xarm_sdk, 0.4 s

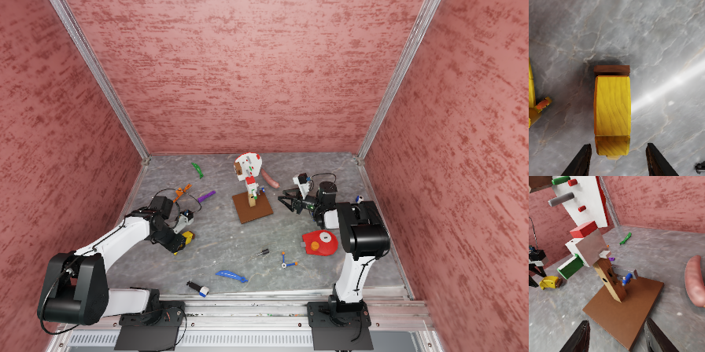R 398 -137 131, 41 89 -17, 83 -45 -34, 43. L 227 271 56, 12 -10 -99, -56 -83 1, 46. Camera -124 -60 889, 64 0 -77, 0 -100 0
right.set_servo_cartesian([397.8, -137.3, 131.4, -116.3, -67.4, -0.3])
right.set_gripper_position(405)
left.set_servo_cartesian([226.6, 270.6, 55.9, 179.2, -9.0, -33.9])
left.set_gripper_position(435)

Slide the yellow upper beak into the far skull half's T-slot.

right.set_servo_cartesian([397.8, -137.2, 131.4, -116.3, -67.5, -0.2])
right.set_gripper_position(399)
left.set_servo_cartesian([234.4, 271.0, 43.7, 179.8, -9.9, -34.0])
left.set_gripper_position(437)
